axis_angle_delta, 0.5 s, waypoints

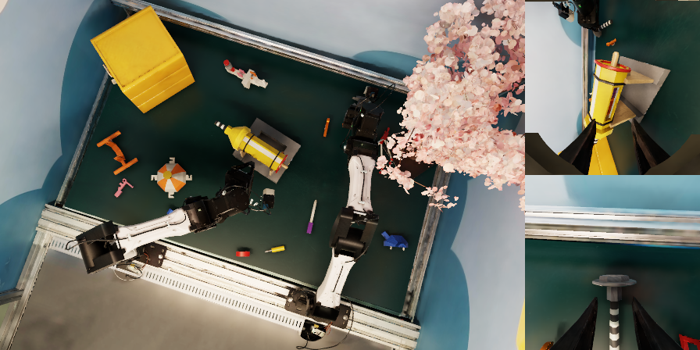R 646 -251 52, 72 5 -69, 7 -100 -1, 45. L 331 19 152, 80 -24 -55, -58 -9 -81, 50. Camera 173 -67 1404, 12 4 -99, 30 -95 0

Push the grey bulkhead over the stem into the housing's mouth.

right position: 1.2 0.3 -1.9; rotation: 0.00 0.87 0.49 0.8; gripper: 4.6
left position: 0.0 -0.1 0.0; rotation: -0.93 -0.36 0.07 0.3; gripper: 5.0
